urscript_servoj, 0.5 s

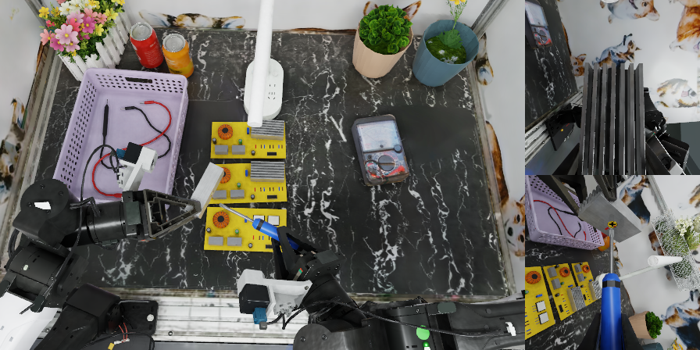R joints 97 57 60 -40 59 -22, 113 -39 318, 79 53 -31, 53 -32 79, 17. L joints -19 38 37 -7 58 -74, 155 96 322, 21 -98 -6, -15 -9 98, 45. Camera -2 -3 895, 35 -1 -94, 2 -100 2
servoj([1.6882, 1.0004, 1.0416, -0.7010, 1.0243, -0.3860]) # right
rq_move(209) # right
servoj([-0.3389, 0.6551, 0.6542, -0.1255, 1.0207, -1.2903]) # left
rq_move(131) # left

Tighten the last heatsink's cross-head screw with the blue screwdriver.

servoj([1.6461, 1.0124, 1.0346, -0.6294, 0.9773, -0.4508]) # right
rq_move(255) # right
rq_move(253) # left
